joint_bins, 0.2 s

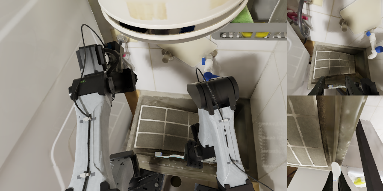R joints 27 140 24 40 -19 111, 174 -3 75, 5 40 -92, -99 -13 -11, 10. L joints 25 52 51 -47 23 3, 260 205 470, 72 -9 -68, 13 -96 25, 36. Camera -108 -26 969, 51 27 -82, 28 -95 -14

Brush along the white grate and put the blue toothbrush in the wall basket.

128 128 128 130 128 128 0 128 128 128 128 128 128 104
